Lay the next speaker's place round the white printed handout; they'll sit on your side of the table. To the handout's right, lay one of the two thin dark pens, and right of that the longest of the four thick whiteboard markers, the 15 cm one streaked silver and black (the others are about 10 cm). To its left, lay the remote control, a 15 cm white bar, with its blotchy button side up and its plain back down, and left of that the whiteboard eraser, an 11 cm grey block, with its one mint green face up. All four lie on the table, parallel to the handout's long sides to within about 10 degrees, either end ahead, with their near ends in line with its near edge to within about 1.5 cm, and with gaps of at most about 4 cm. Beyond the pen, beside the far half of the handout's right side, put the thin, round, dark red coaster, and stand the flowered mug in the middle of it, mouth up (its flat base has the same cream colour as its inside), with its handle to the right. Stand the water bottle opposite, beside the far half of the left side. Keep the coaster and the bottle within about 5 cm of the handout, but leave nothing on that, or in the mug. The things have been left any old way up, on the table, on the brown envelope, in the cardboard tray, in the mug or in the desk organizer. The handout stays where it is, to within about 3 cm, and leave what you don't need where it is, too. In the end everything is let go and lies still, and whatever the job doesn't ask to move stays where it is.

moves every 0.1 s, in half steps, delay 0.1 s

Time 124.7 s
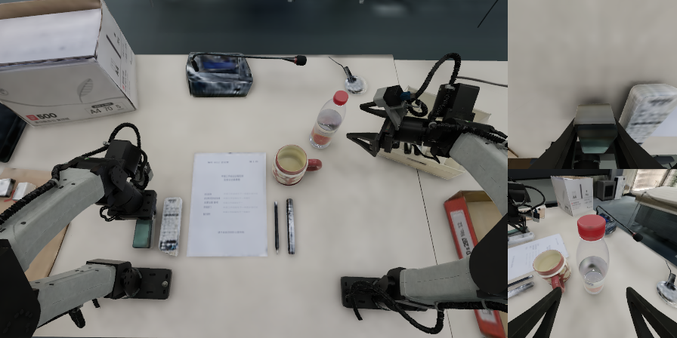C571 R563641333422544545549497587087 L432676277499599484600501498043

L491514456482500504490
L491510462484500503490
L493508466486500504490
L495504476490500502490
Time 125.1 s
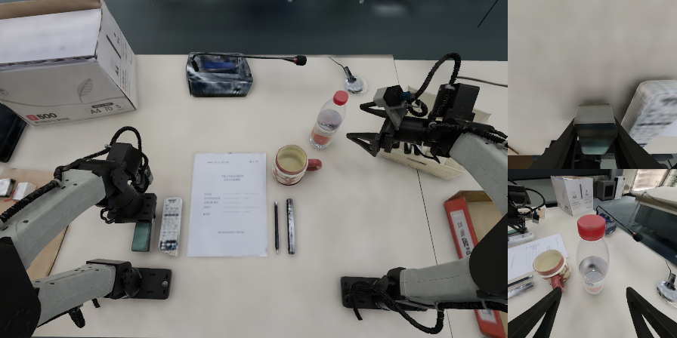C571 R563641333422544545549497587087 L431678274497598480600502497043

L497500488
L497498495
L499496498
L499496498
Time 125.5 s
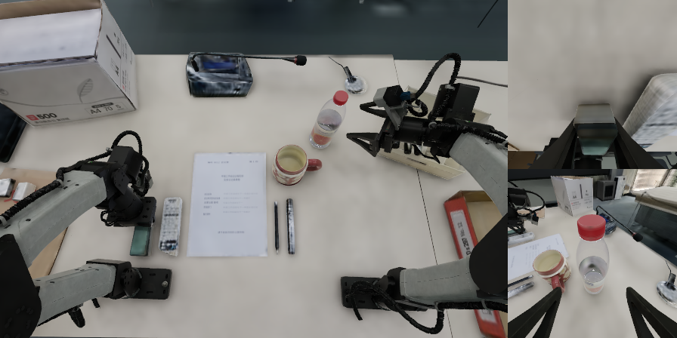C571 R563641333422544545549497587087 L430678272497597477600503498043

hold
hold
hold
L502498504
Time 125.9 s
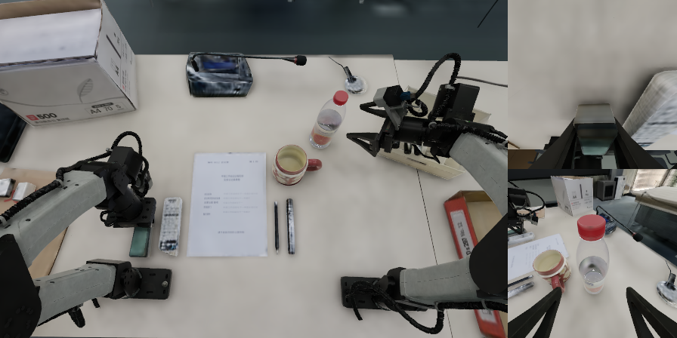C571 R563641333422544545549497587087 L430678271496597476600503498043

L502498504
L502498504
L502498504
R480508509500500500506 L502498504
R461518520500500500506 L502498504
R447524529 L502498504
R442530527 L502498504
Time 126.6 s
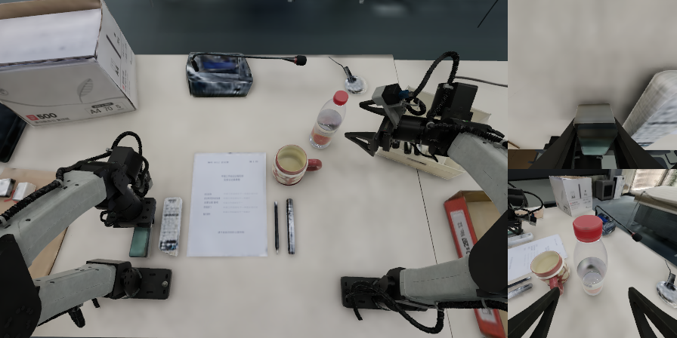C571 R562642335422544545549497587092 L430678271496597476600503498043

R448530522 L502498504
R465526519 L502498504
R470522516 L502498504
R473520513 L500498504
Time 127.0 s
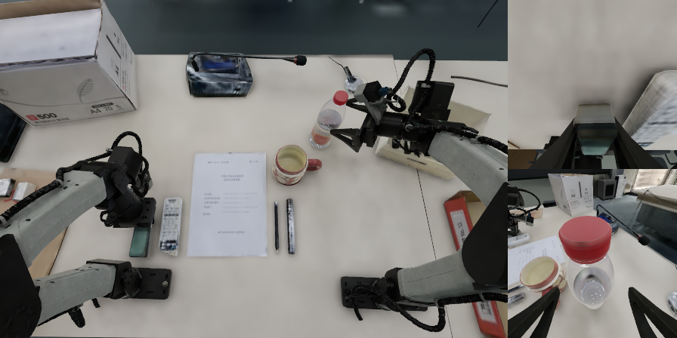C571 R555645338422544544548497587092 L430678271496597476600503498043

R473520508 L500498504
R474520506 L500498504
R474520506 L502498504
R473520504 L502498504
